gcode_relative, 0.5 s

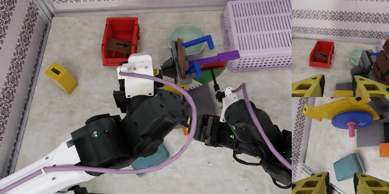R 206 -13 212, 41 69 -60, 16 -70 -70, 29. L 277 104 348, 94 9 -33, 10 -99 0, 32. Camera -2 15 853, 40 14 -91, 6 -99 -13

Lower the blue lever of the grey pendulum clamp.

T1 G91 G1 X28.7 Y-14.5 Z53.9 A5.1 B1.0 C1.7 S28.0
T2 G91 G1 X0.2 Y0.0 Z0.3 A0.0 B-0.1 C0.1 S32.0
